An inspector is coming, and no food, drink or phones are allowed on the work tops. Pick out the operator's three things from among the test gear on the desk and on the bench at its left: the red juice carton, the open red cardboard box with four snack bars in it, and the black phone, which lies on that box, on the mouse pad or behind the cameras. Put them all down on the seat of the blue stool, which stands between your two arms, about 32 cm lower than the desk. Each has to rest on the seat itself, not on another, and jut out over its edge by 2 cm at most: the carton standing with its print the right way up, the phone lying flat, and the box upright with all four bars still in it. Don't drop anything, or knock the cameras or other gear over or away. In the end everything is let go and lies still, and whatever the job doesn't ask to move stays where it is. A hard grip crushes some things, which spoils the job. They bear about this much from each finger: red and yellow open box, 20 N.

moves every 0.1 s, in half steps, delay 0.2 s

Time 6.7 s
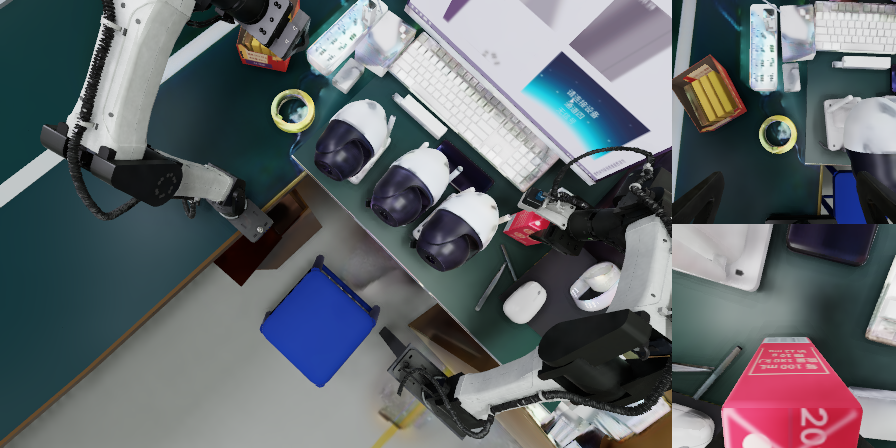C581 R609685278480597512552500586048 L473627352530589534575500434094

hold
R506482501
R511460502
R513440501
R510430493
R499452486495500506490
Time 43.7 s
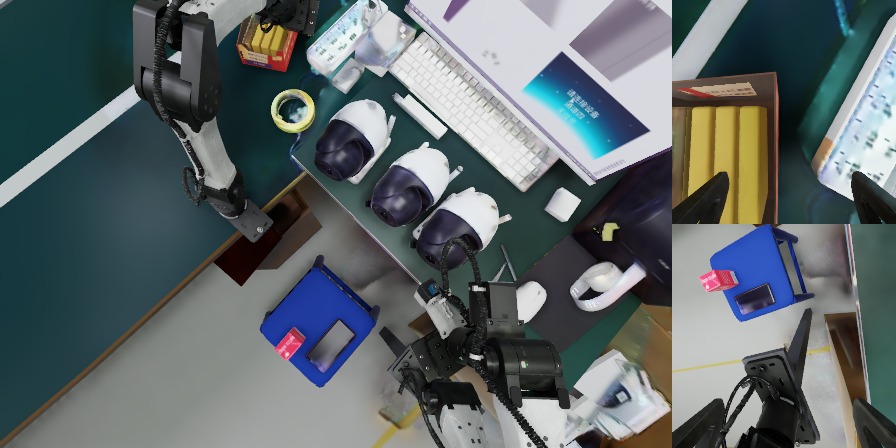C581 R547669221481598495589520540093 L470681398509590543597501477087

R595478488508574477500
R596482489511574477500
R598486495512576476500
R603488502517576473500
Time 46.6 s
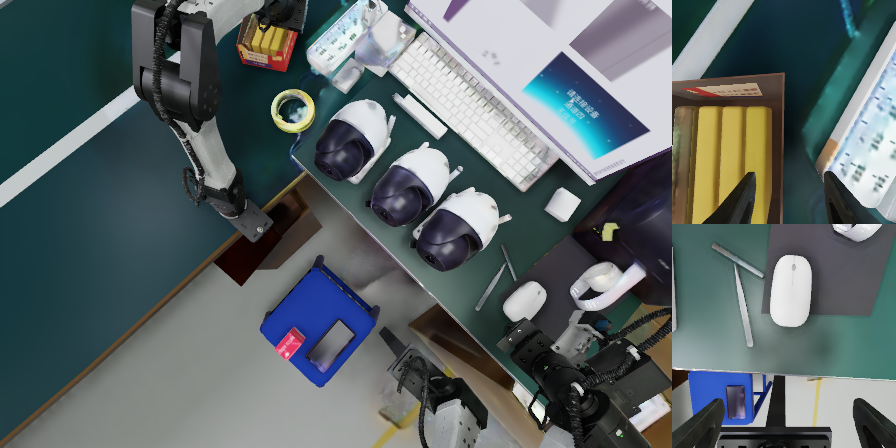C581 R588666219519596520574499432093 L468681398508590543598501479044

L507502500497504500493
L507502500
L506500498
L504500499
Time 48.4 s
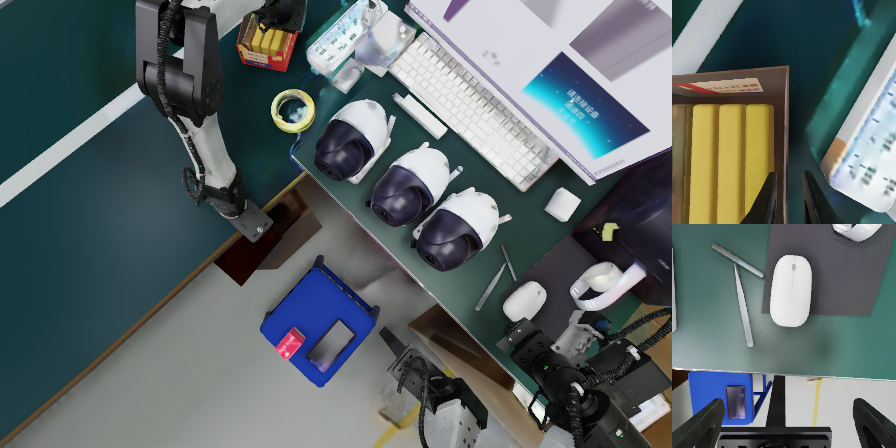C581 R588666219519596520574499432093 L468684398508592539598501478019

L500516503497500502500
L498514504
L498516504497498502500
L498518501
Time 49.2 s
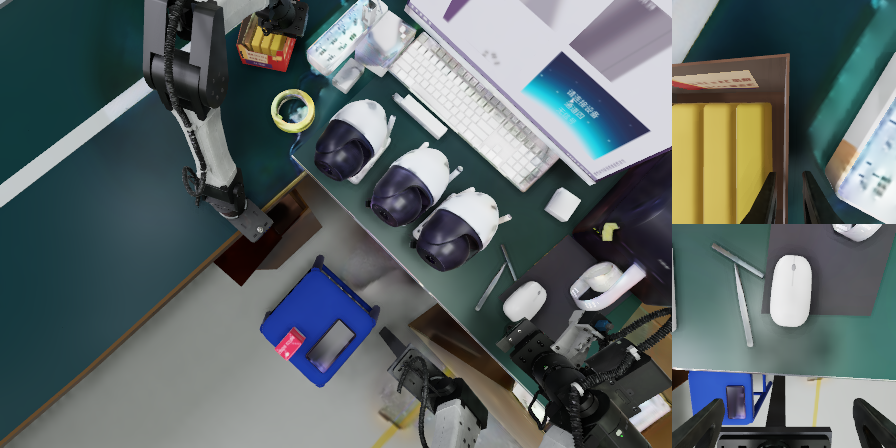C581 R588666219519596520574499432093 L468689398507593536598501478019

L497518500497498502500
L498518501
L497516502497498502500
L498512504
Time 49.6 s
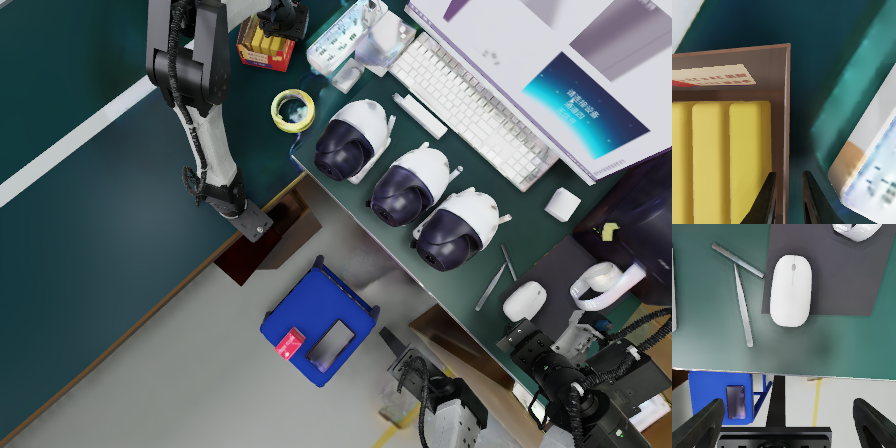C581 R588666219519596520574499432093 L468692398506594533598502478019

L498506504
hold
hold
hold
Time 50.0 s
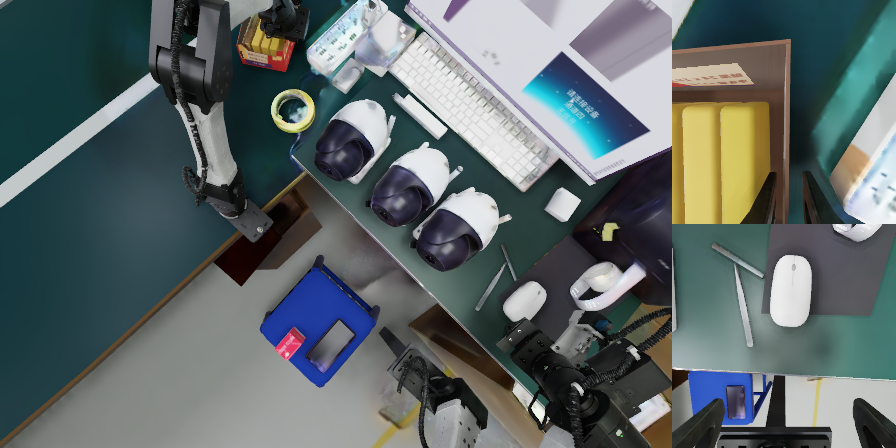C581 R588666219519596520574499432093 L468693398506595532598502478019

hold
L499502498500500500487
L499502498500500500487
L499502498500500500495
hold
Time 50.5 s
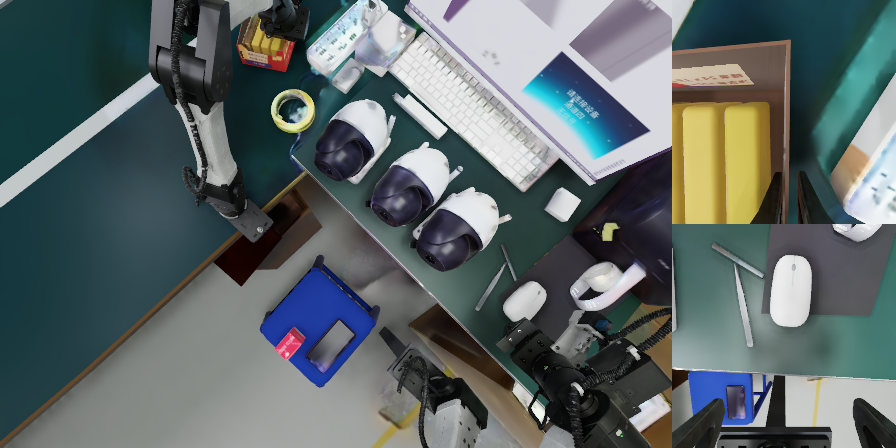C581 R588666219519596520574499432093 L467693398505594532598502478007

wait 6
L499492498
L498484497
L495466496
L493448498
L493434498
L492422499
L490430500
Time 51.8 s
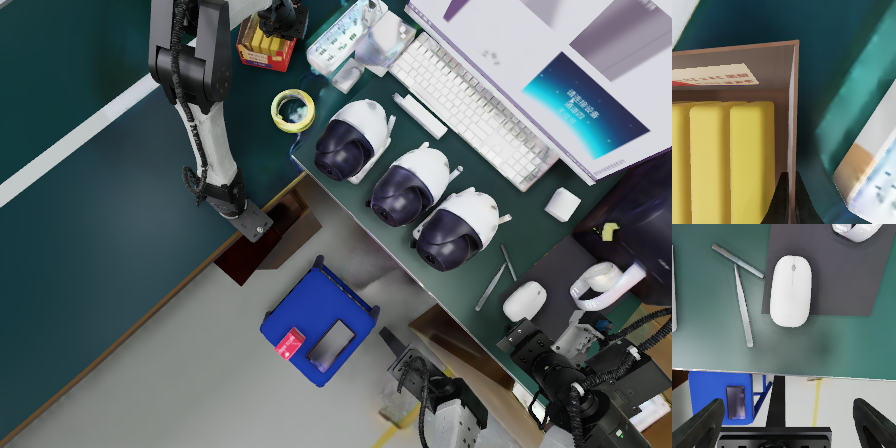C581 R588666219519596520574499432093 L467693398505595531598503478003

L491434504507500500500
L490438510510500500500
L492438513513498501500
L492438516514498499500
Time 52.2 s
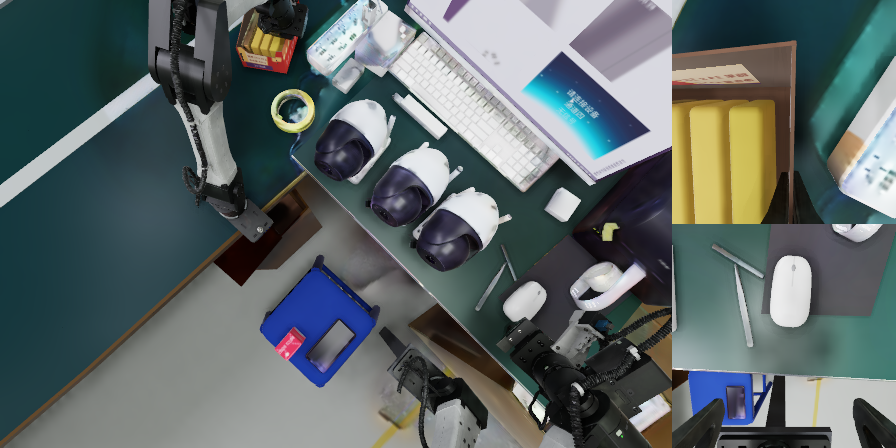C581 R588666219519596520574499432093 L467691396506596527597500478003

L492440516514498499500
L492444516514500499500
L495454521516500501500
L497472517511500502500
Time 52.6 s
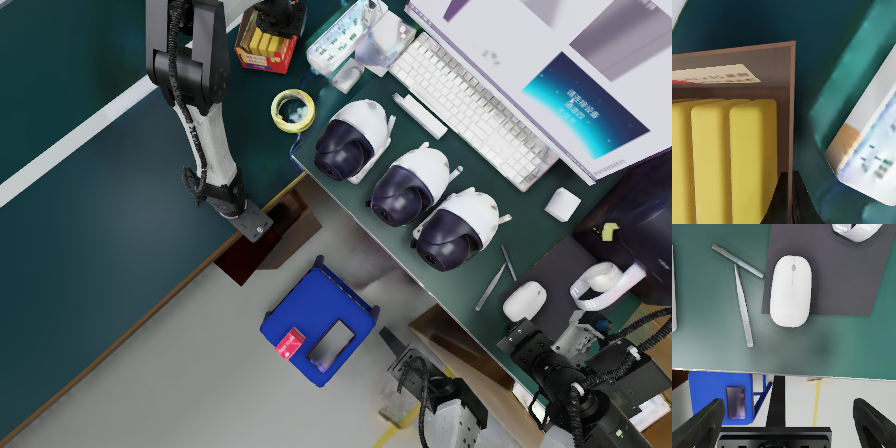C581 R588666219519596520574499432093 L467688395506596526597500478003

L498492511505500504500
L496506505
L498508504
L498506504
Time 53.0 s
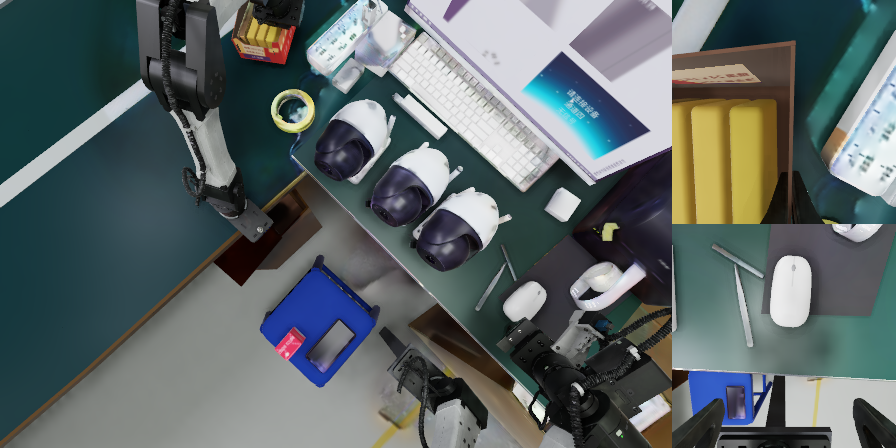C581 R588666219519596520574499432093 L466683397507595531598500478003

L500506503
L501506502
L502506503
L501506502
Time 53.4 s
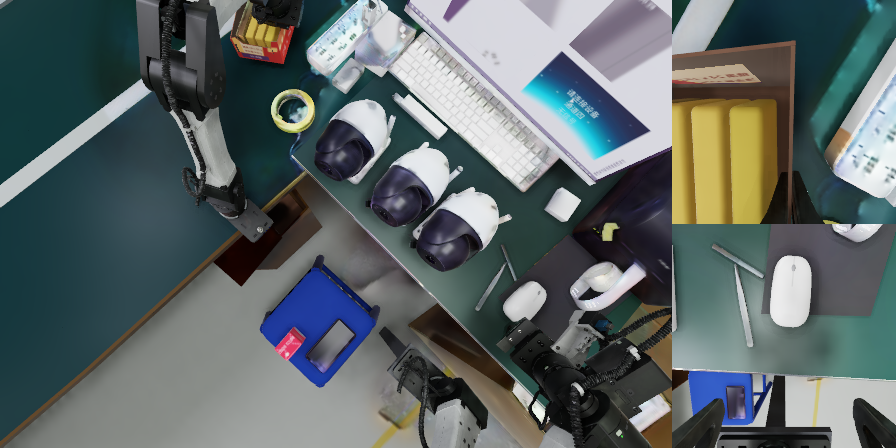C581 R588666219519596520574499432093 L466683397506595532598501478003

L501506502
L501506502
L501506502
L501506502
L501506502
L501506502
L501506502
L501506502
L501504502
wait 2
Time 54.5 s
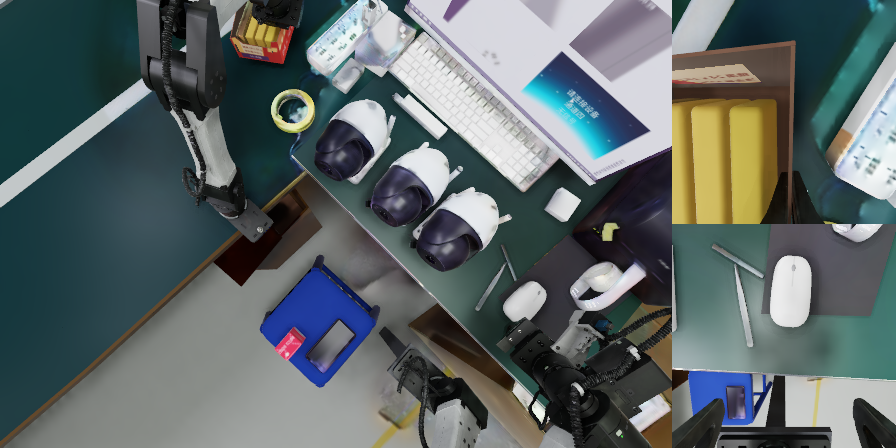C581 R588666219519596520574499432093 L466683397505595532598502478003

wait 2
L503488490500504500500
L505476479501508502500
L512454459501516502500
L517432438500524503500
L526402407501534504500
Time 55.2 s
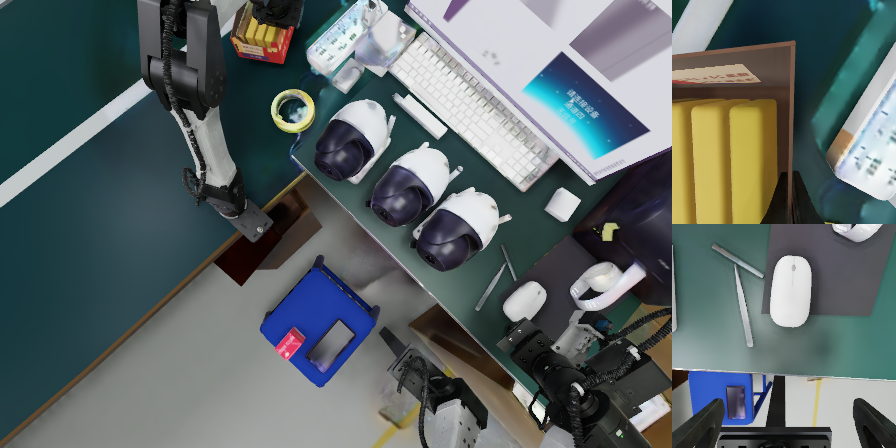C581 R588666219519596520574499432093 L466683397506595532597502477003

L531382383501542504500
L539376363499548506500
L539384350496552505500
L542394343494554505500
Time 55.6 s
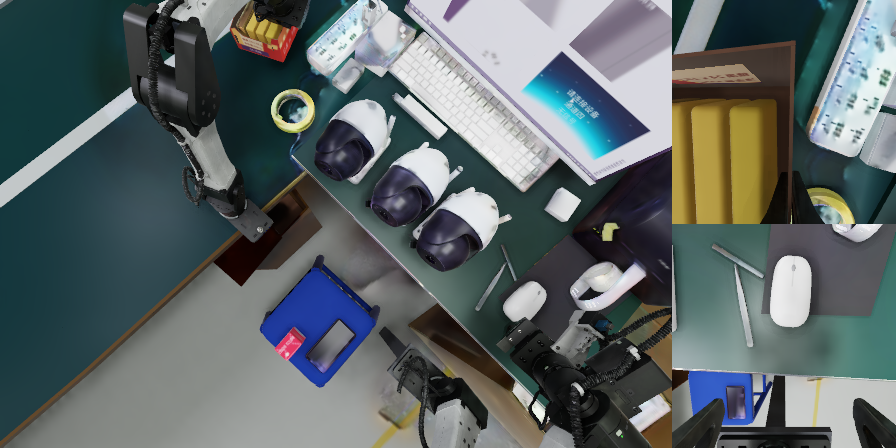C581 R588666219519596520574499432093 L471670389509593534592505462003

L543396342494556505500
L546394343496558501500
L547396340497558500500
L543404335496560498500
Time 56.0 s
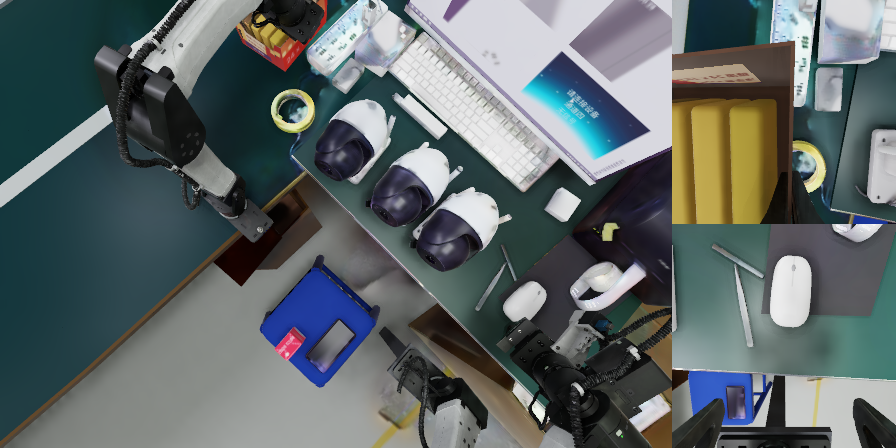C581 R588666219519596520574499432093 L480654371515593532579508439003

L538412331494560499500
L533424328494560499500
L528432324493560498500
L520448320495558496500
